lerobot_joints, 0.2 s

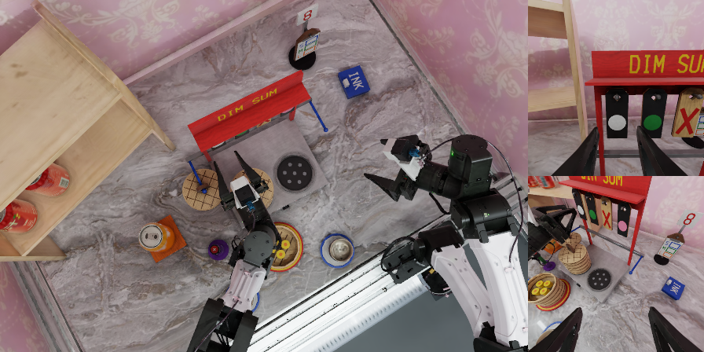R joints -17 40 43 -44 -41 -30, 235 -264 243, 74 45 -49, 52 -85 1, 77. L joints -52 116 53 80 -47 12, 393 5 229, 98 -6 20, -6 -100 1, 45. Camera 186 39 1144, 15 -9 -98, -51 -86 0
{"right_j1.pos": -17.2, "right_j2.pos": 40.4, "right_j3.pos": 43.0, "right_j4.pos": -44.0, "right_j5.pos": -40.7, "right_j6.pos": -30.2, "right_grip.pos": 82, "left_j1.pos": -51.6, "left_j2.pos": 116.4, "left_j3.pos": 52.9, "left_j4.pos": 79.8, "left_j5.pos": -47.2, "left_j6.pos": 11.6, "left_grip.pos": 48}

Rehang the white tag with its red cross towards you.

{"right_j1.pos": -17.2, "right_j2.pos": 40.4, "right_j3.pos": 43.0, "right_j4.pos": -44.0, "right_j5.pos": -40.7, "right_j6.pos": -30.2, "right_grip.pos": 83, "left_j1.pos": -50.8, "left_j2.pos": 116.6, "left_j3.pos": 54.4, "left_j4.pos": 78.7, "left_j5.pos": -46.4, "left_j6.pos": 11.5, "left_grip.pos": 49}
